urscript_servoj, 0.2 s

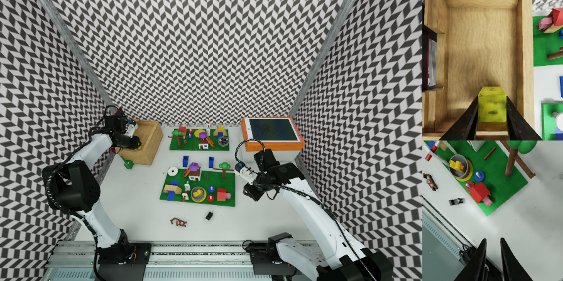R joints 15 67 57 -66 -15 -26, 206 -201 153, 15 31 -94, 70 -71 -12, 22. L joints 10 111 90 -39 7 15, 483 364 132, 51 -6 -86, -12 -99 0, 36. Camera -47 -54 795, 64 1 -77, 0 -100 -1
servoj([0.2610, 1.1738, 0.9989, -1.1485, -0.2665, -0.4597]) # right
rq_move(195) # right
servoj([0.1720, 1.9386, 1.5746, -0.6726, 0.1286, 0.2578]) # left
rq_move(154) # left

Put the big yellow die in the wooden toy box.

servoj([0.2860, 1.2022, 1.0157, -1.1404, -0.2679, -0.4995]) # right
rq_move(165) # right
rq_move(92) # left
